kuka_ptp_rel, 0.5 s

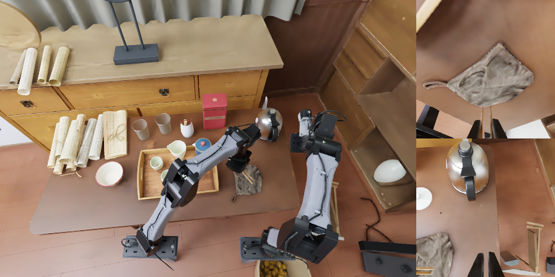R joints -21 79 83 -56 -7 -18, 343 -337 264, 60 -10 -79, -4 -100 9, 7. L joints -47 129 122 -75 10 -105, 296 -132 111, -4 -19 -98, 84 -54 7, 13. Camera -101 1 968, 54 1 -84, 1 -100 0

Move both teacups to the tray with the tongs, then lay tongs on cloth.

R: GRIP(5.5)
L: PTP_REL {A1 0.86, A2 4.01, A3 -5.19, A4 9.00, A5 1.70, A6 -0.89}
L: GRIP(13.6)
